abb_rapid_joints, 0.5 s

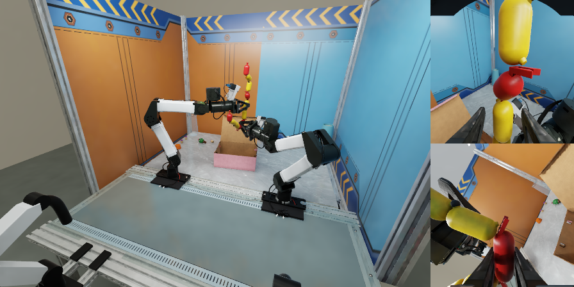R joints 44 50 21 41 -21 69, 189 -38 302, 41 89 18, 45 -2 -89, 25. L joints -62 69 63 7 -7 -1, 213 -50 411, 58 -82 3, -82 -57 3, 53. Camera -828 -270 634, 86 33 -39, 36 -93 0
T_ROB_R: MoveAbsJ [43.8,50.5,21.3,40.8,-20.7,69.5], vmax, fine, tool0;
T_ROB_R: g_MoveTo 25.5;
T_ROB_L: MoveAbsJ [-62.4,68.5,63.4,7.1,-7.2,-1.5], vmax, fine, tool0;
T_ROB_L: g_MoveTo 52.7;

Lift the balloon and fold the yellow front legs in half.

T_ROB_R: g_MoveTo 0.0;
T_ROB_L: MoveAbsJ [-62.4,68.4,63.6,7.2,-7.2,-1.9], vmax, fine, tool0;
T_ROB_L: g_MoveTo 12.0;
